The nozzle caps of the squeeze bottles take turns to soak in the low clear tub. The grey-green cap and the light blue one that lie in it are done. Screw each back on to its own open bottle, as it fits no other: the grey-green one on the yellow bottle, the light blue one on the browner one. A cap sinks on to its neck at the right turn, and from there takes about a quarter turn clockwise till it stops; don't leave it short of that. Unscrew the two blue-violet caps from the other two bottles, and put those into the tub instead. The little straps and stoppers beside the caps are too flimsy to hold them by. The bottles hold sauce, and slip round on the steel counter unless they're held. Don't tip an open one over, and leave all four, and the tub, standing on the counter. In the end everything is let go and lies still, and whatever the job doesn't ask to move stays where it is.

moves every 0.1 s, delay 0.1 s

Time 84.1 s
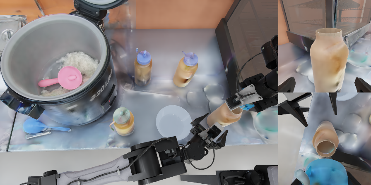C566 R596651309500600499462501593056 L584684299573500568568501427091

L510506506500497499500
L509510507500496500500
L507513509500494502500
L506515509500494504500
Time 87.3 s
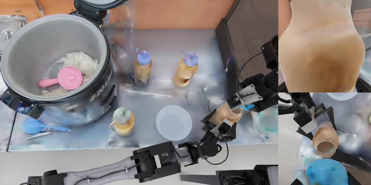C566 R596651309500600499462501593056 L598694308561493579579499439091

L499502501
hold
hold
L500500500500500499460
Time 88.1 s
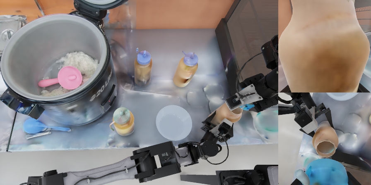C566 R596651309500600499462501593056 L598694309560494580580501440073

L501499499500501499460
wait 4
R500505499502500500490
R501510498504500500490
R502516496507500499490
R502521496508500499490
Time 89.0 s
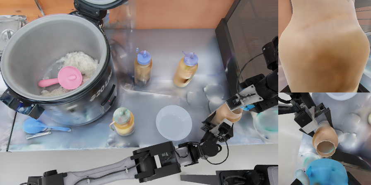C566 R596651308500600501462499593056 L598694309560494580580501440073

R502522500509499499490
R503521505511499499490
R503521507512499499490
R503520507513499499490
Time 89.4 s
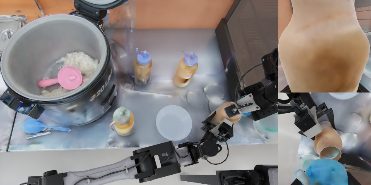C566 R596657305500600507463493593056 L598694309560494580580500440073

R502521508512499499490
R502522509512499499490
R502524510508499499490
R502525509506499499490
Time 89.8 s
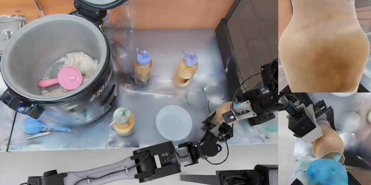C566 R597662304500599515463486592056 L598694309560494580580500440073

R502525510504499499490
R501528507
R501524505
R501518508
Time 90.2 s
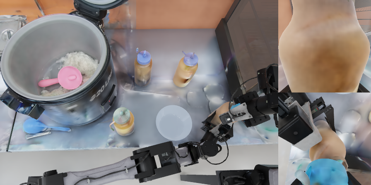C566 R597667305500598518463483591056 L598694309560494580580500440073

R501516509
R501515509
R501514507
R500511506
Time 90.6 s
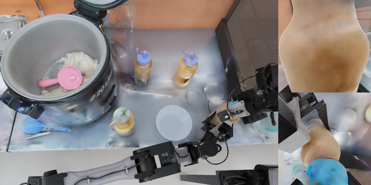C566 R597669309500598521463480591056 L598694309560494580580500440073

R500512503495499500490
R500513501493499500490
R500513500489499499490
R500512498487499499490
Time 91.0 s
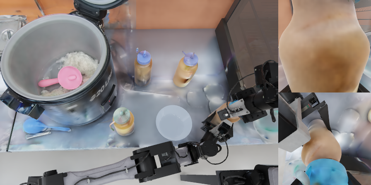C566 R597669309500599516463485592056 L598694309560494580580500440073

R500512498486500499490
R501510498486500499490
R501510500490500499490
R501510500493499499490
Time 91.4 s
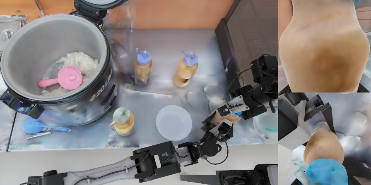C566 R597670309500600504463496593056 L598694309560493580580500440073

R501509500496499499490
R501509500497499499490
R500509500
R500509500
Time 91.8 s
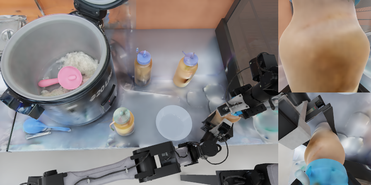C566 R597670309500600501463499593056 L598694309560493580580500440073

R500509500
R501509500
R501508500
R501508500
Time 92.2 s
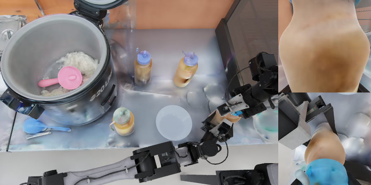C566 R597670309500600500463500593056 L598694309560494580580500440073

R500508500
R501511500
R501514500
R501514500499504499490
R500514500499508499490
R500513499499518499490
R501513498499529499490
R501513498499536499490
R501513498499540500490
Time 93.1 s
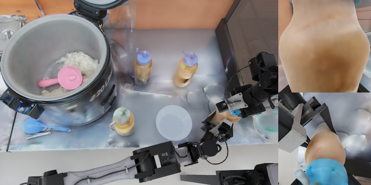C566 R597670309500600500477500597056 L598694309560494580580500440073

R501513499499541500490
R501513498499542500490
R500513498499542499490
R500513498499543499490
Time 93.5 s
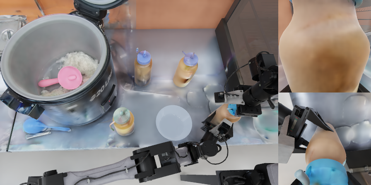C566 R597670310500600500513500599056 L598694309560494580580500440073

R501513498499543499490
R501513498499543500490
R501513497499543500490
R501513497499543500490
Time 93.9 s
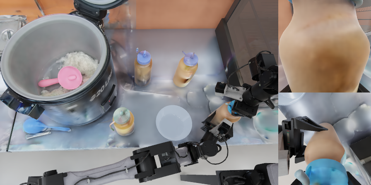C566 R597670310500600500549500587056 L598694309560494580580500440073

R500513497499543500490
R500513497498543500490
R500512497499542500490
R500510497499542499490
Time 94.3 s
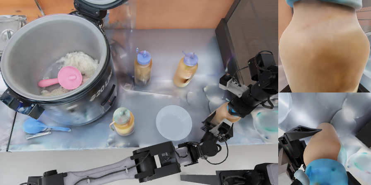C566 R597671310500600500579500561056 L598694309560493580580500440073

R500508498500542499490
R500507498500542499490
R500507498500542500490
R500507498500541500490
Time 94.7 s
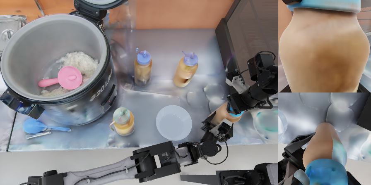C566 R597672310500600499597500526056 L598694309560493579580500440073

R500507498500541500490
R500507498500541500490
R499507498500542500490
R499507498500542500490
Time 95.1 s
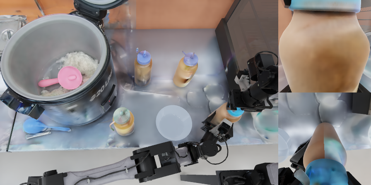C566 R597672310500600499599499489056 L598694309560493579580500440073

R499507498500531500490
R499507498500520500490
R499507498500511500490
R499507498500506500490
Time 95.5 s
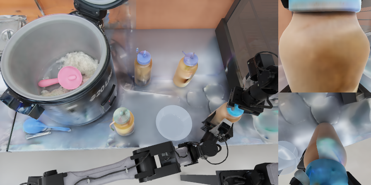C566 R597672310501600499593499462056 L598694309560493580580500440073

R499507498500504500490
R499507498500503500490
R499507498
R499507498
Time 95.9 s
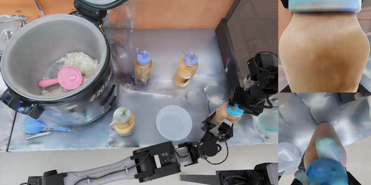C566 R597672310501600499591499459056 L598694309560493580580500440073

R499507497
R499504497
R499501497
R499501497499500500516
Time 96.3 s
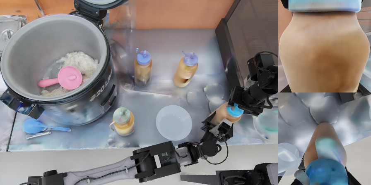C566 R597672310501600499591499458056 L598694309560493580580500440073

R499501497499500500516
R499501498500500500514
R499501498
R499501498
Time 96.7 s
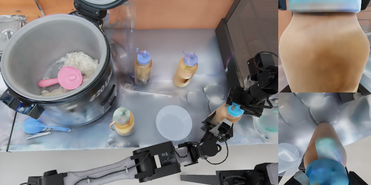C566 R597672310501600499591499458071 L598694309560493580580500440073

R499501498
R499501499500481500500
R499500500500461500500
R499499501500445500500
R499499501500436500500
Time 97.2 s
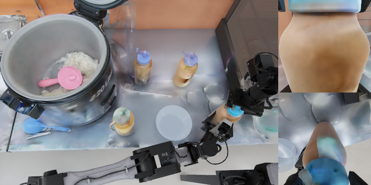C566 R597672309501600498597499474071 L598694309560493580580500440073

R499499501500432500500
R499499500500429500500
R499499500500428500500
R499499500500428500500
